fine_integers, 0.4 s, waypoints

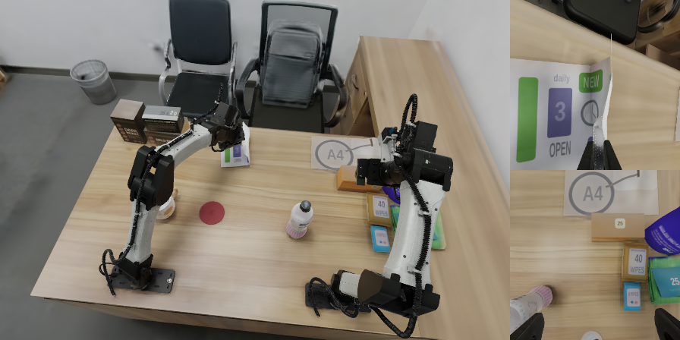R 272 -351 305, 48 0 -88, 2 -100 1, 94. L 521 58 101, 52 -33 -79, 16 -87 47, 8. Camera -152 -39 942, 54 2 -84, 9 -100 3
27245,-35089,30517,30440,325,7726,9400,52073,5849,10085,25978,3914,6797,832

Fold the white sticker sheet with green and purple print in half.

27242,-35086,30520,30441,325,7727,9400,51618,10213,11593,24897,3521,7300,0
